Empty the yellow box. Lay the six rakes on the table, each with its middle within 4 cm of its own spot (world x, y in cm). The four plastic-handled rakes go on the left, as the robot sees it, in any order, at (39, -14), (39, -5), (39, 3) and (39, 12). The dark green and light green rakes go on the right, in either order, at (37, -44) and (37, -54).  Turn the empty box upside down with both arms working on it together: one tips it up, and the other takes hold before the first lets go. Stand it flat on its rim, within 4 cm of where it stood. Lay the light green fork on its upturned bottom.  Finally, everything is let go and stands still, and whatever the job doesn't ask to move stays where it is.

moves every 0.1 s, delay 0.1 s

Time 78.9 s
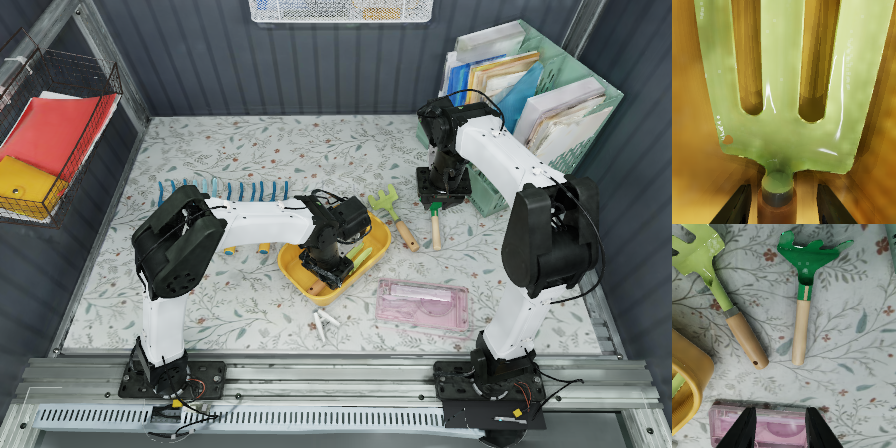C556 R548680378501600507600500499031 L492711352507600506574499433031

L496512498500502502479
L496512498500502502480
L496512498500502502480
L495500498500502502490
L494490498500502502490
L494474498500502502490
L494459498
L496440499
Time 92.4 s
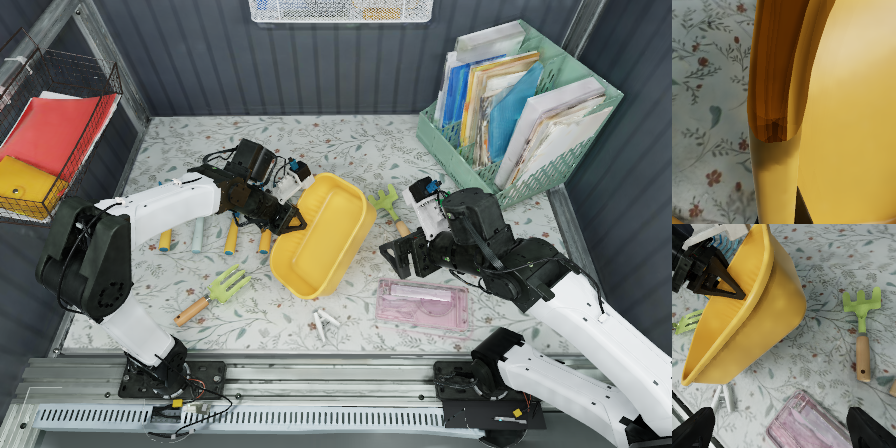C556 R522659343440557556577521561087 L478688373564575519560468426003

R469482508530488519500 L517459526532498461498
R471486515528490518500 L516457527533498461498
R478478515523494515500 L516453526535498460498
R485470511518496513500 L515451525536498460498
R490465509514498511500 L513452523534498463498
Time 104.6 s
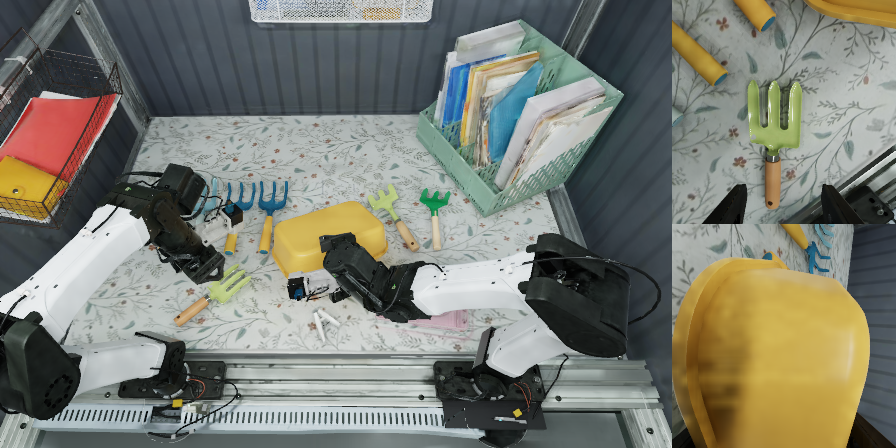C556 R490688354456555571481417553075 L430685342512599509571498430048

R507505507512501491490 L479510483494503508500
R507500507508503495490 L487505489494504507500
R507502505506503496490 L489505490493503507500
R508505503504503496490 L489505489493502507500
R508506503503503496490 L490505489493501506500
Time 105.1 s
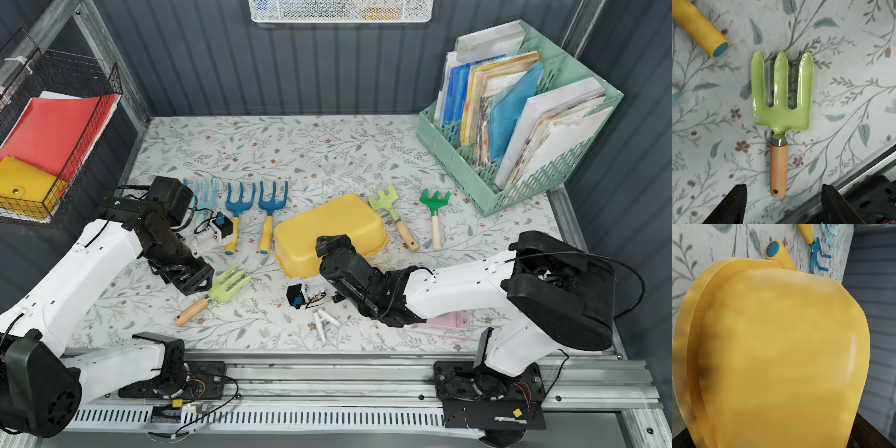C556 R489688355457552574477414546075 L427686340510599509570500429048

R508507502503503496490 L490504489493501506500
R509507502503502496490 L490504489493501506500
R509507502503502496490 L490504489493501506500
R509507502502503496490 L490504489493501506500
R508507503502503496490 L490504489493501506500
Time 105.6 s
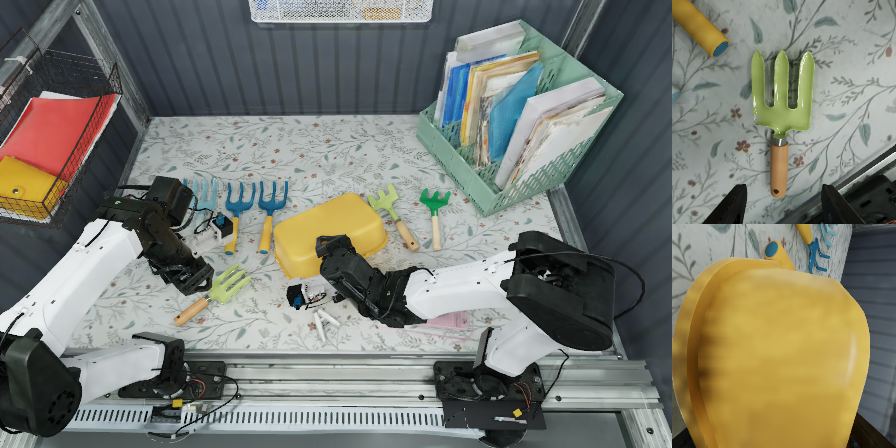C556 R490688355457551574477414546075 L427686340509599509570500429048

R508507503502503496490 L491504491494501505500
R508506503502503496490 L494502493496501504500
R508506503502503496490 L496501496498500502500
R508507503502503496490 L498500497
R508507503502503496490 L499500497
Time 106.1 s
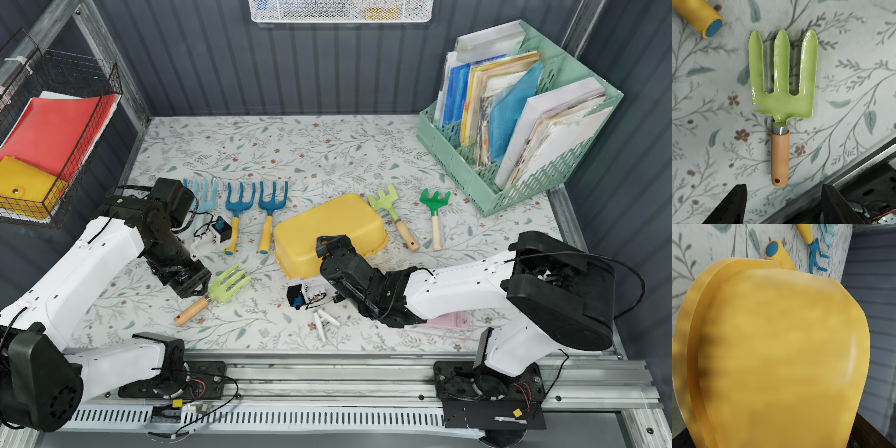C556 R490688355457551574477414546075 L425687338505600505570500428048

R508507503502503496490 L499500497
R508507503502503496490 L499500498
R508506503502503496490 L499500498
R507506502502502496490 L499500498
R506505501502502497490 L499500498
R505504501501501497490 L499500498
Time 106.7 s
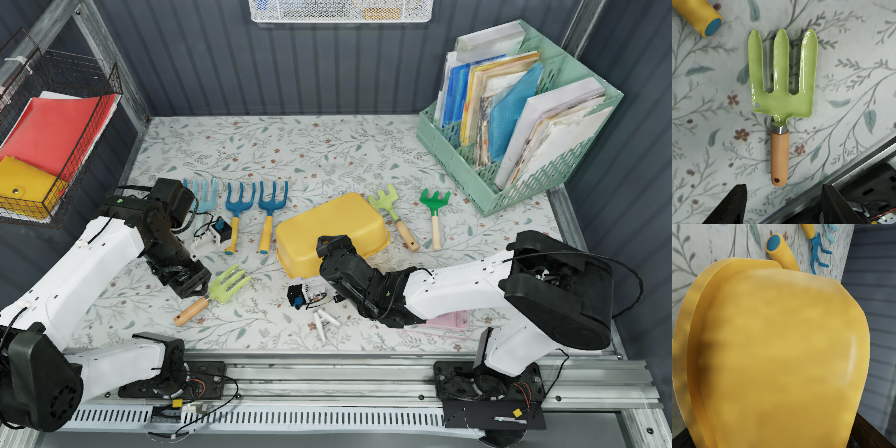C556 R490688355459551575476414545075 L425687338505600504570500428048

R505504500 L499500498
R504504500
R504504500
R504504500
R504504500
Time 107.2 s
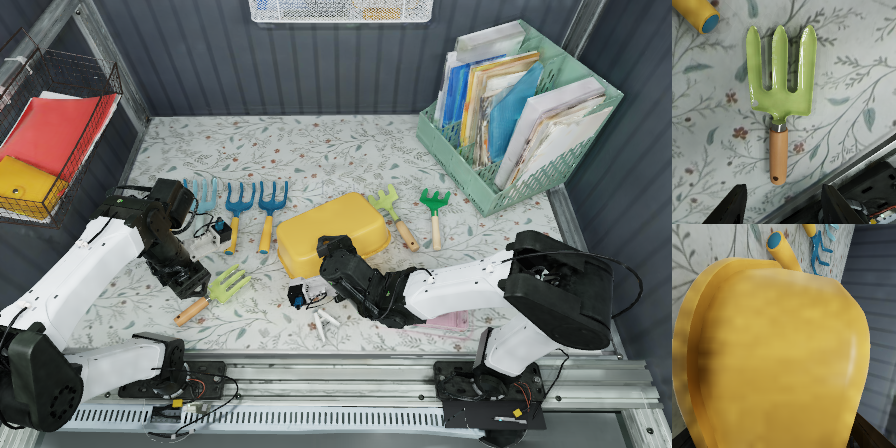C556 R491688355459551576476414545075 L425687338505600504570499428048

R505509500 L497514501
R505514499 L494528501500501500500
R505517498 L492538502
R503515499 L494539508503503500500
R501512499 L497534513505503499500
R500512499 L500531514505503499500
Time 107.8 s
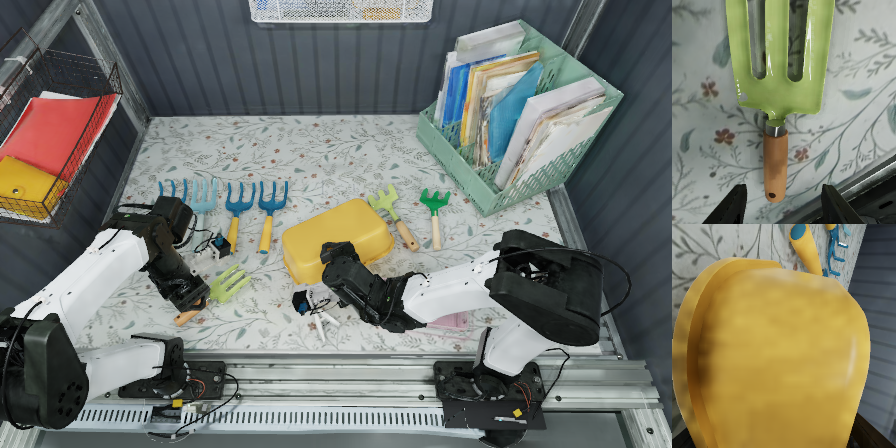C556 R492694355461552576474415545075 L421700334504600499569497428048

R501510498 L501525514505502499500
R502509498 L502522513505501499500
R502506498499500498514 L502518512505501499500
R501504499499500498510 L502516510504500499500
R502509499499500498511 L502510509504500499500
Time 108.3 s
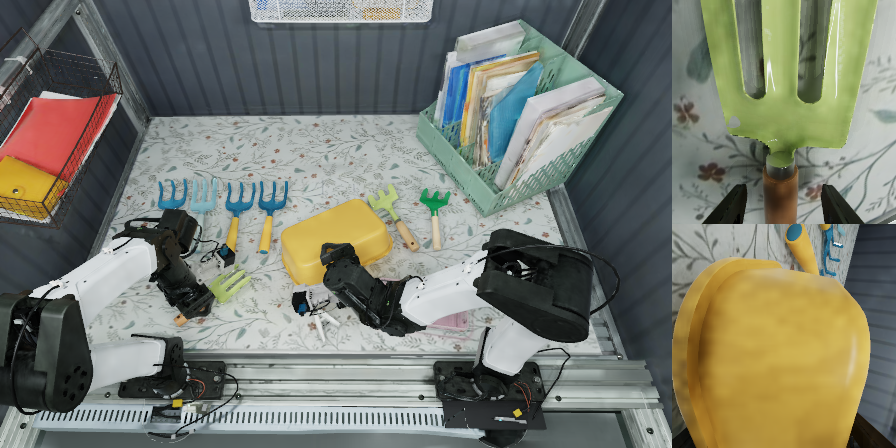C556 R492695355460550577476413544085 L421709336504600501568498427048

R502514498 L502506508503500499500
R502518497 L502503507503500499460
R503520497 L501502505502500499460
R502519497499500499505 L501502503501500500472
R502518497499500500505 L501502503501500500480
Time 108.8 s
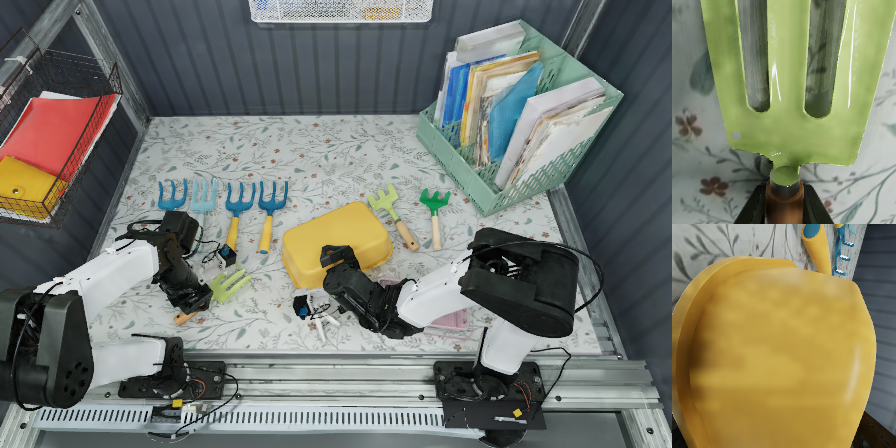C556 R493700355461551577474414544087 L421710337504600503568499427021

R504511492499499500500 L502502503501500499480
R507506486499498500500 L502502503501500499480
R511506481498497499500 L502502502
R513506478498496498500 L502502502
R513498480496498500500 L501492501
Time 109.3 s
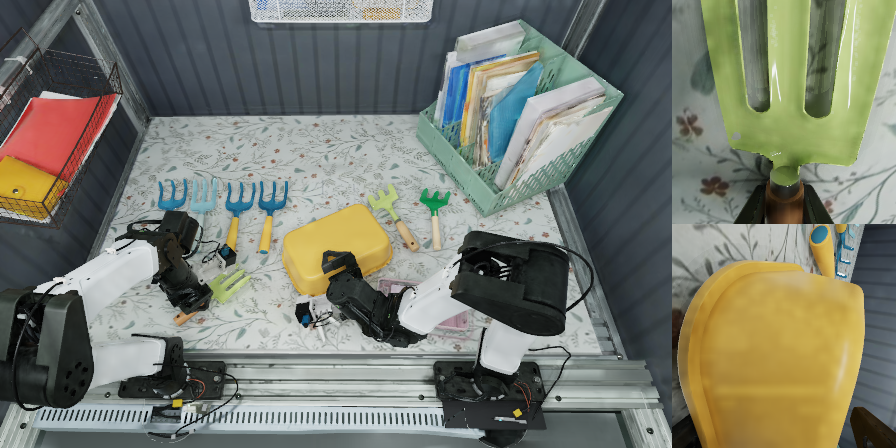C556 R494701351458549577475413542090 L421710337504600503568499427021

R512489483494500503500 L501482500
R512468484491506509500 L501465500
R514455484487510513500 L502451502
R522451476482512516500 L502443501
R529452471478513519500 L502442496
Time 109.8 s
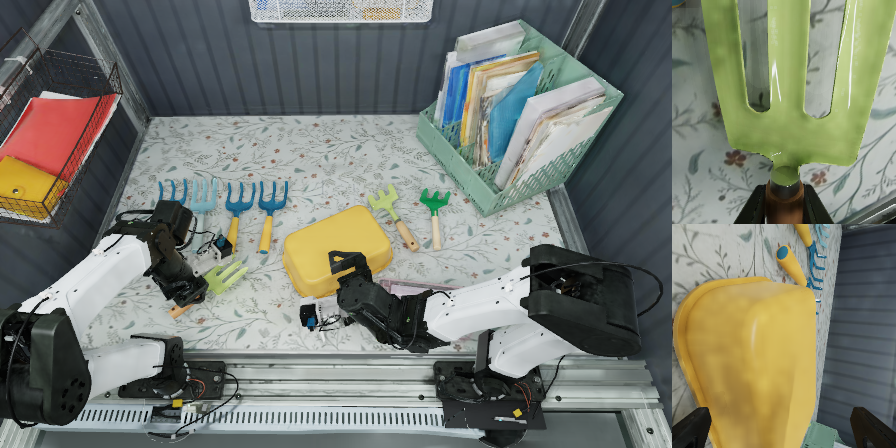C556 R495684345452545575493412547090 L421697339504600507568502427021

R535468469478511516500 L501450491496500500490
R537482471479510511500 L501458490495500500490
R528500482484508503500 L501475490495500500490
R519508491489506498500 L501487492496500500490
R513511498493505496500 L502495494
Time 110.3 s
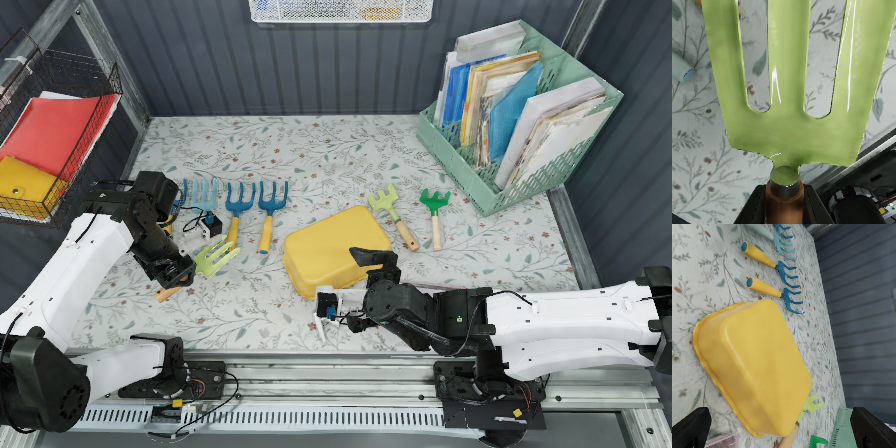C556 R503671334448547571515423562090 L421683338504600505568501427021

R508507499496503497500 L502497498
R505503500497502498500 L502497501
R504502500498502499500 L503497503
R504501500498502499500 L503496503
R503501499 L503496503
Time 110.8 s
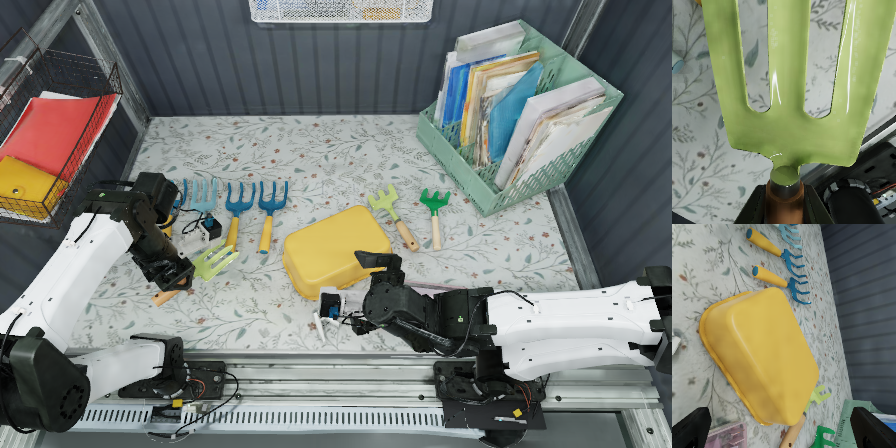C556 R504673334450549571515424563090 L421683337504600503568499427021

R503501500 L502496503
R503501500 L502497504
R503501499 L503497504
R503501499 L503497504
R503501499 L502496504
R503501499 L502496504
R503501499 L503496504
L502496504
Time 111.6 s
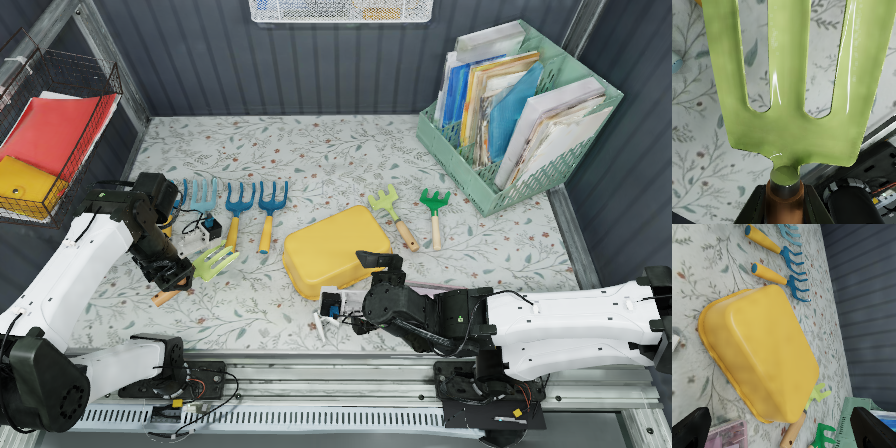C556 R505673335451550571516424563090 L421683336504600502568499427021

L502496504
L503496504
L503496504
L502496504
L502496504
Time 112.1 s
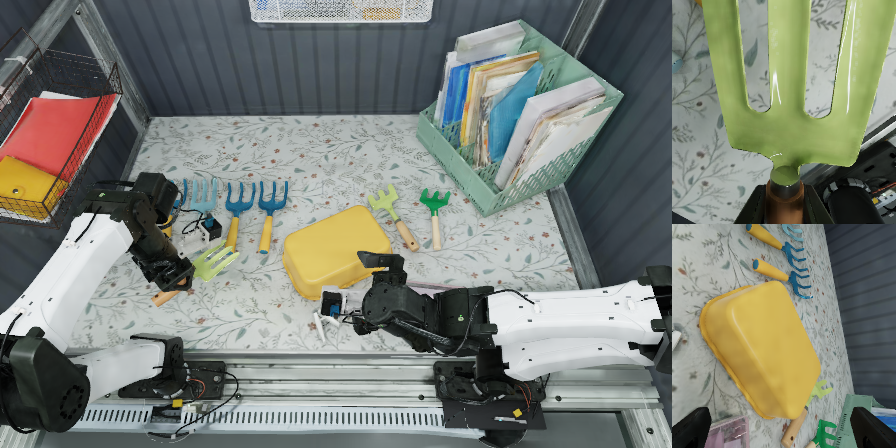C556 R505673334452551571516425564090 L421683336504600502568499427021

L503496504
L503496504
L502496504
L502496504
L517497510501501499490
L531497516501503499490
L552496527502505499490
L565495536504503499490
L574495542505502498490
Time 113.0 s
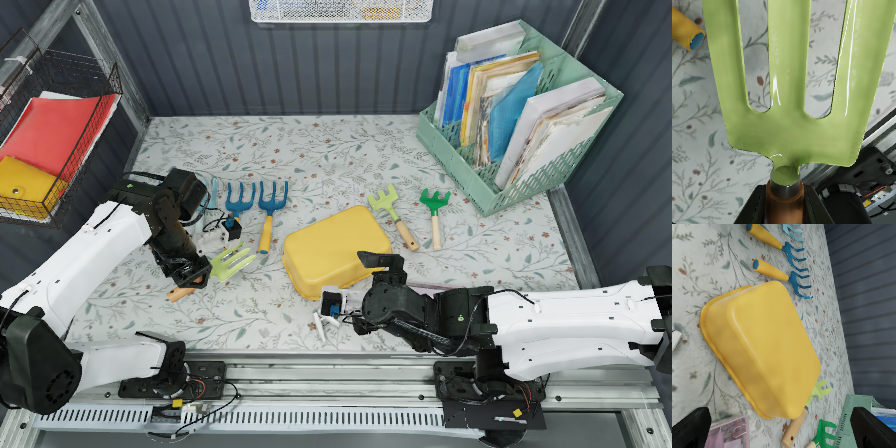C556 R505673334452551571516425564090 L434683340502600498559497419021

L577496544505501497490
L578496543505500497490
L579496542505501497490
L580496540505502497490
L579497539504503497490
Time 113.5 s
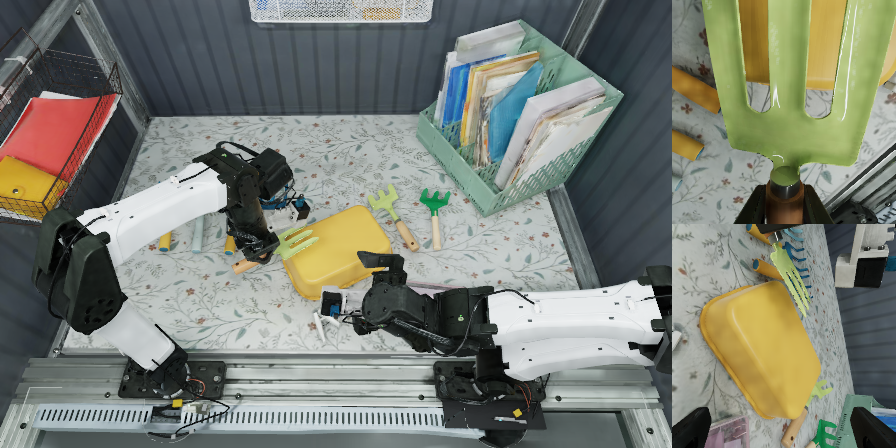C556 R505673334452551571516425564090 L464683354503600500552498414021

L575501536503504498490
L571504532502505498490
L546517518
L524528507
L507529499
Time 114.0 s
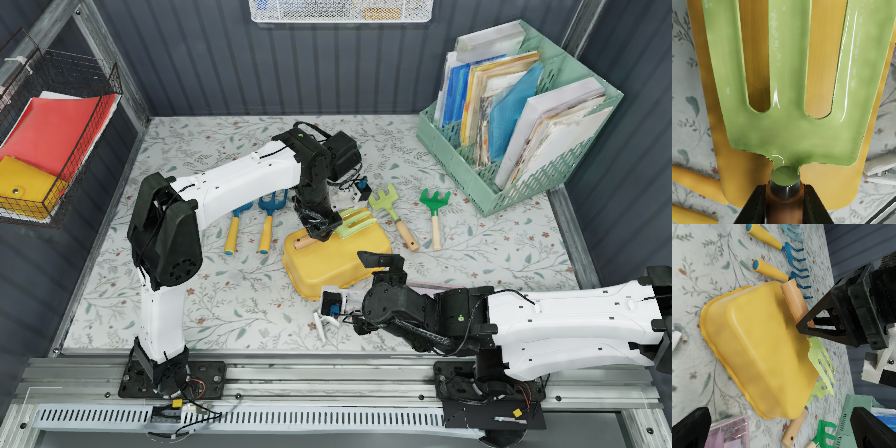C556 R505673334452551571516425564090 L488686365505600502545499411021

L506527501
L509524503
L510523504
L509518504
L508514503
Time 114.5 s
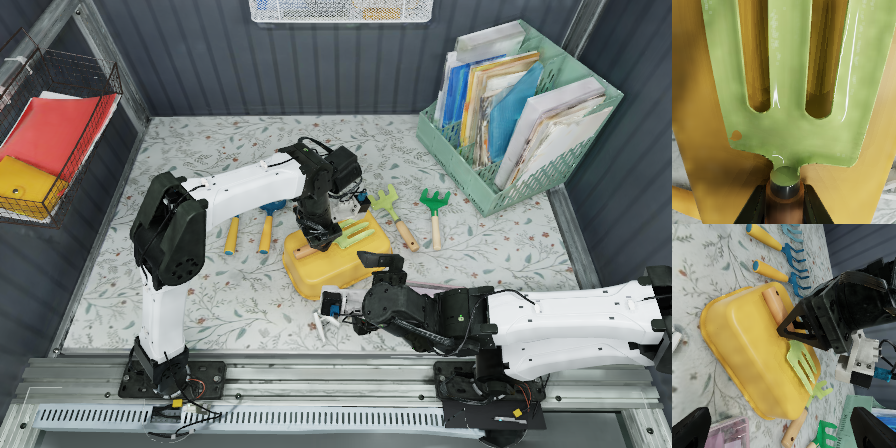C556 R505673334451551571516425564090 L487693364504600501545499411021

L508514503501498499518
L508514502501498499518
L508514503501498499515
L507511502
L506510501
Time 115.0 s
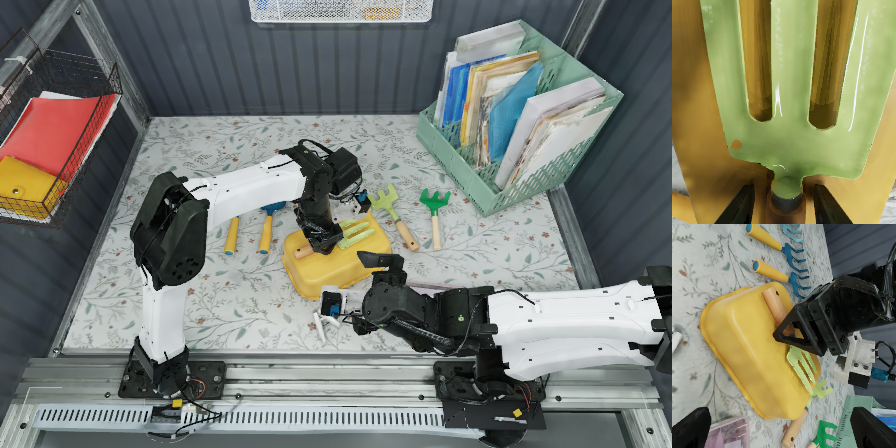C556 R505673334451551571516425564090 L488694364505600502546499411038

L505510501
L505498500
L504485500
L504468500
L503453500
L485456506
L466463510
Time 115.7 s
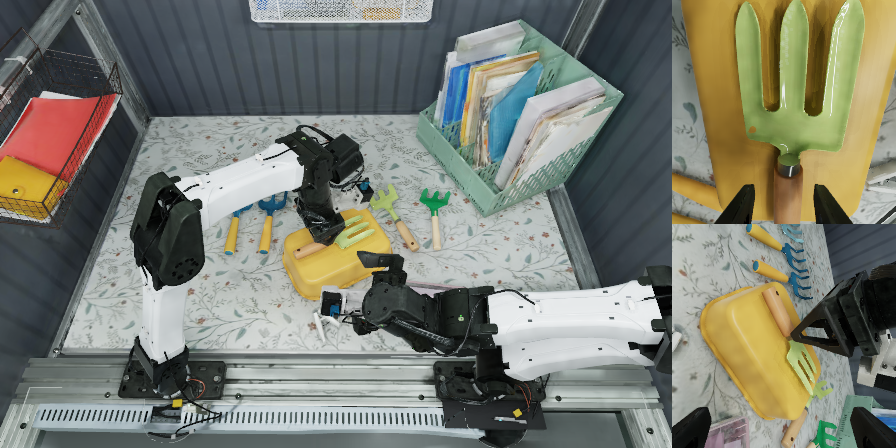C556 R505673334451551571516425564090 L489685366507600503546500411038

L449475515498500502500
L442478521
L445479523
L447481521501504499500
L457485517500505500500
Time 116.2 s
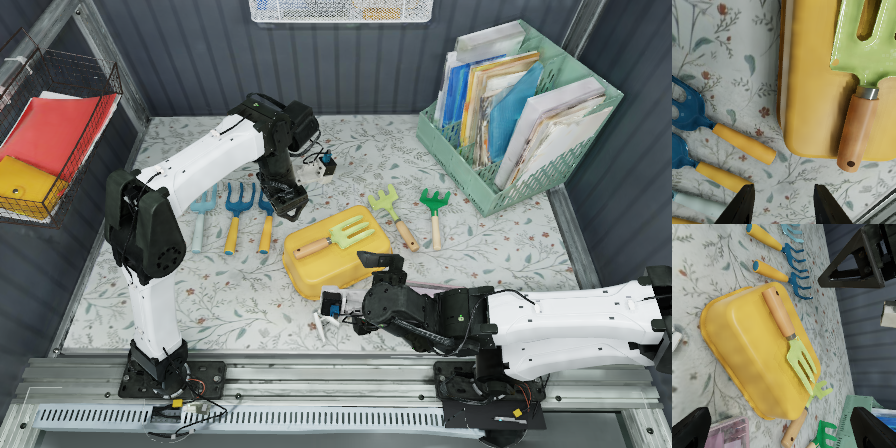C556 R505673334451551571516425564090 L466676376504600502550500414038

L465487514500505499500
L483488508501505499500
L495491503501505498500
L503493500501504498500
L505494500501503498500
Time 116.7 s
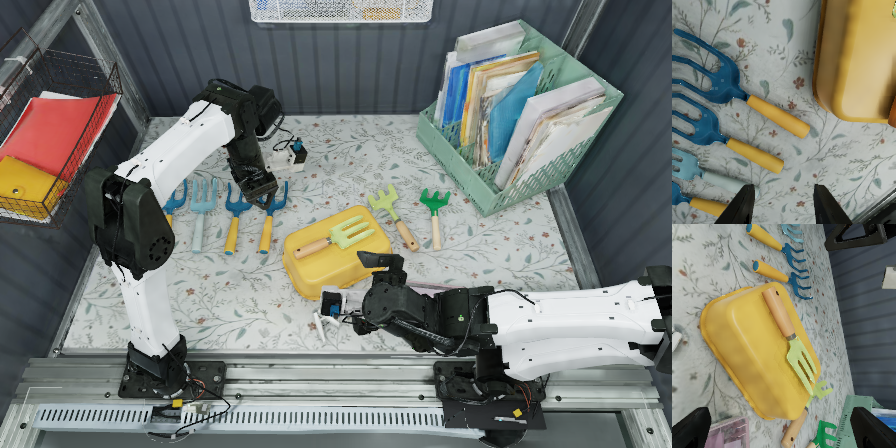C556 R505673334451551571516425564090 L456674380503600500548499412038

L506494500502502498500
L506494501502501498500
L506494501502501498500
L505494501502501498500
L506494501502501498500
L505494501502501498500
L505494501502501498500
L505494501502501498500
L505494501502501498500
L505494501502501498500
L505494501
L505494501
L505495501
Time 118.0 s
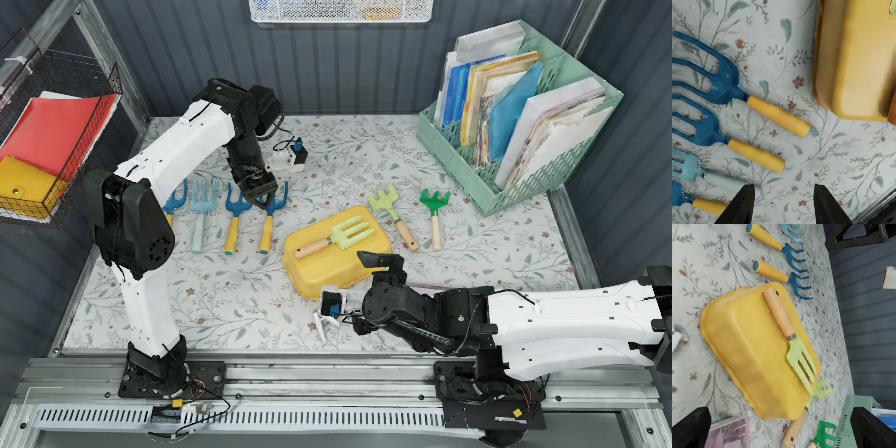C556 R505673334451551571516425564090 L456674380503600501547500412038

L504497500
L502498499
L502499499
L502499499
L502499499
L502499499
L502499499
L502499499
L502499499
L502499499
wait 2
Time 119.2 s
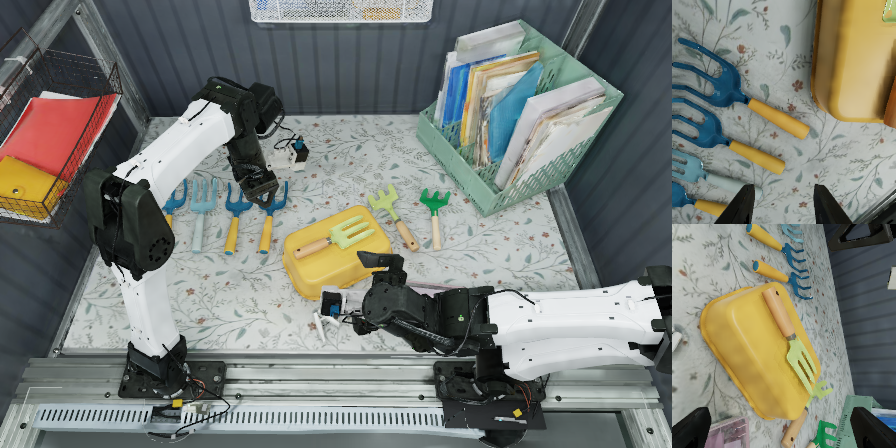C556 R505673334451551571516425564090 L457673380504600502546500411038

hold
hold
hold
hold
hold
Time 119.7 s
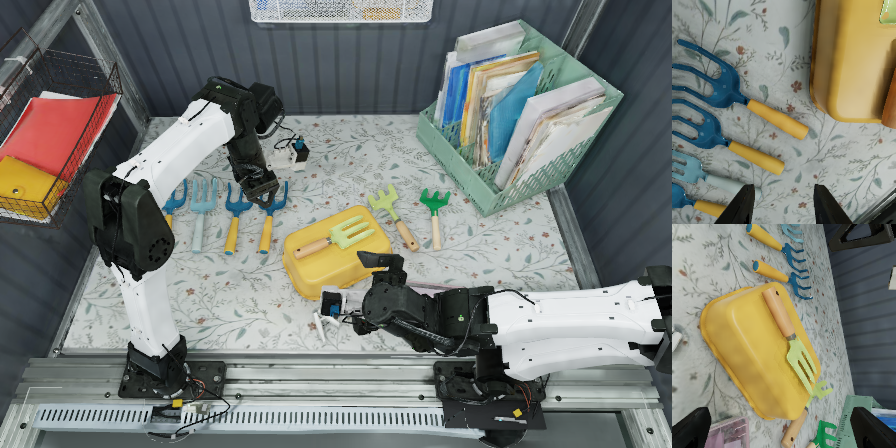C556 R505673334451551571516425564090 L457673380505600502546500411038

hold
hold
hold
hold
hold
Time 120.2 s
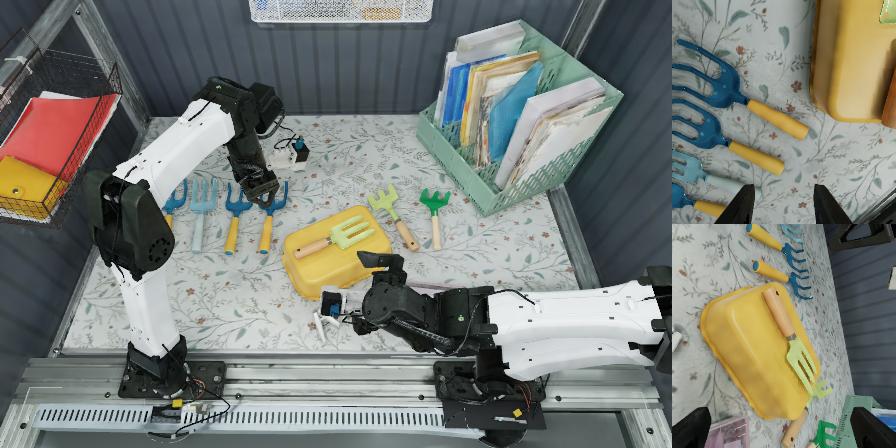C556 R505673334451551571516425564090 L457673380505600502546500411038

done
